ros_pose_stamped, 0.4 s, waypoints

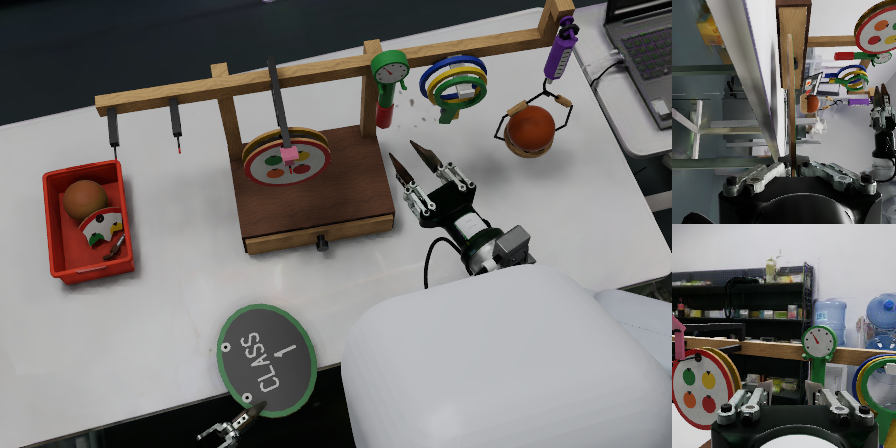R 538 -180 280, 95 31 -3, 31 -95 0, 36. L 303 106 21, 44 -90 -1, 0 -1 100, 5. Camera -31 79 1314, 42 -12 -90, -27 -96 0
right_pose: {position: {x: 0.5384, y: -0.1798, z: 0.2797}, orientation: {x: -0.707, y: -0.114, z: -0.690, w: 0.109}}
right_gripper: {position: 0.0364}
left_pose: {position: {x: 0.3032, y: 0.1062, z: 0.0214}, orientation: {x: 0.692, y: 0.160, z: 0.161, w: 0.686}}
left_gripper: {position: 0.0049}

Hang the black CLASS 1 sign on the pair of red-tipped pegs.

right_gripper: {position: 0.0373}
left_pose: {position: {x: 0.3610, y: 0.1346, z: 0.0838}, orientation: {x: 0.766, y: -0.041, z: 0.162, w: 0.620}}
left_gripper: {position: 0.0000}
